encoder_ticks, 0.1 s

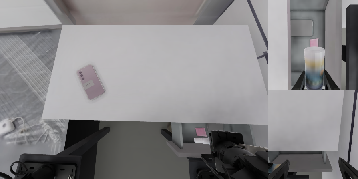R joints -34 81 62 -63 -6 -33, 231 -440 281, 20 1 -98, 0 -100 -1, 88. L joints -76 150 137 -53 7 13, 128 -277 193, 0 -43 -90, -100 0 0, 32. Camera 229 7 553, 21 2 -98, 3 -100 -1
1663,2965,2752,1335,1976,1676,88,1185,3759,3605,1449,2126,2192,32

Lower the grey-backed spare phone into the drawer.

1663,2965,2753,1335,1976,1676,88,1181,3832,3622,1487,2116,2192,0
